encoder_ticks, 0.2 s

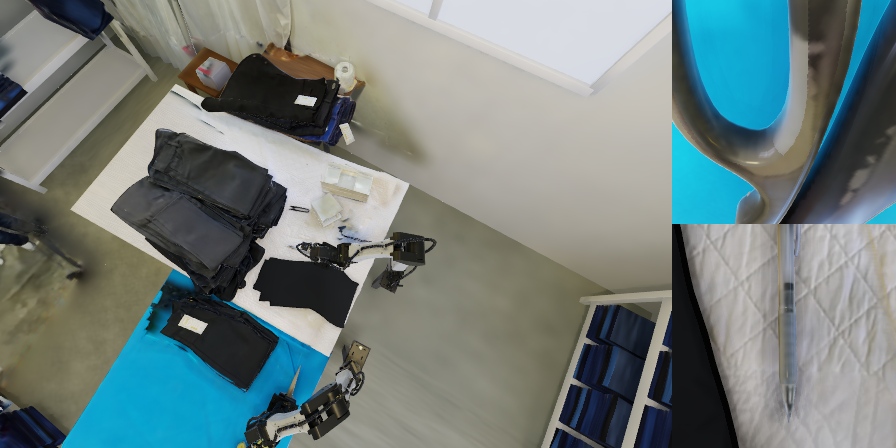R joints 24 87 47 -19 11 14, 338 -117 68, 54 3 -84, 11 -99 3, 31. L joints 53 102 64 -61 8 -39, 180 431 39, 1 -20 -98, 100 4 0, 22. Camera 148 72 1364, 13 -26 -96, -89 -45 0
2317,3036,2580,1833,2171,2207,31,2649,3214,2777,1358,2135,1607,22

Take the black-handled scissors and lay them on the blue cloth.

2309,3000,2559,1907,2164,2186,32,2683,3290,2769,1425,2146,1663,0
